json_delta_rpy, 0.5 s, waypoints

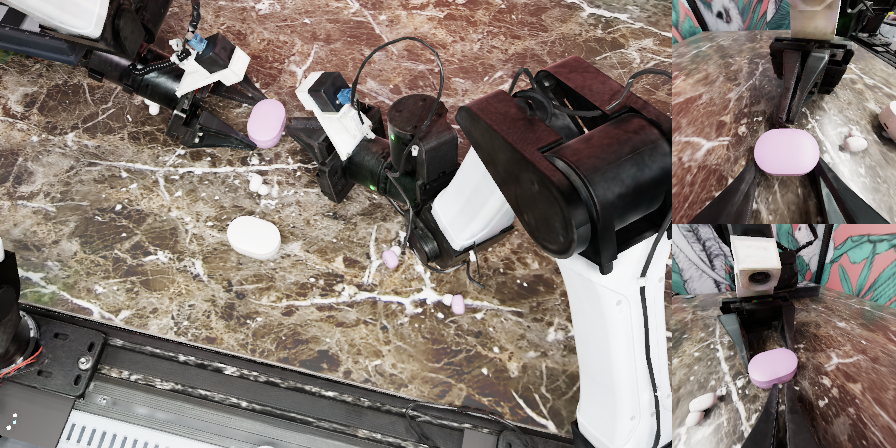R 313 73 27, 35 90 -25, 93 -36 -1, 6. L 320 133 12, -3 -91 -42, -100 3 0, 57. Camera -94 -70 700, 40 10 -91, 23 -97 0

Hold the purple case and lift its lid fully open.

{"right": {"position": {"x": 0.6, "y": 14.5, "z": -2.0}, "rotation": {"roll": 0.6, "pitch": -0.5, "yaw": 1.4}}, "left": {"position": {"x": -1.3, "y": 1.4, "z": -3.1}, "rotation": {"roll": 1.1, "pitch": 0.8, "yaw": 0.4}, "grip": 0.56}}
